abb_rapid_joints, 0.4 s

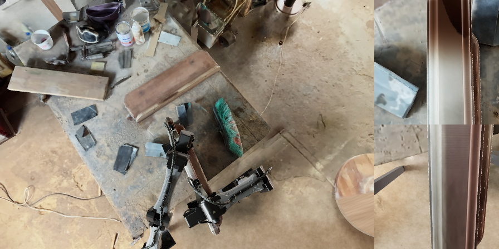R joints 83 85 89 -93 10 96, 56 -42 224, 17 1 -99, -21 -98 -4, 93. L joints -53 127 136 -71 -19 -37, 358 -103 219, 52 -15 -84, -20 -98 5, 93. Camera 98 10 1415, 24 -17 -96, -57 -82 0
T_ROB_R: MoveAbsJ [83.4,85.1,89.3,-92.7,9.8,95.7], vmax, fine, tool0;
T_ROB_R: g_MoveTo 92.5;
T_ROB_L: MoveAbsJ [-53.1,127.5,136.0,-71.1,-18.9,-37.2], vmax, fine, tool0;
T_ROB_L: g_MoveTo 92.6;

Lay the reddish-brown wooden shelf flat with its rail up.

T_ROB_R: MoveAbsJ [83.4,84.3,85.7,-90.5,10.0,95.6], vmax, fine, tool0;
T_ROB_L: MoveAbsJ [-53.6,128.4,134.8,-70.5,-19.4,-37.5], vmax, fine, tool0;
T_ROB_L: g_MoveTo 92.8;
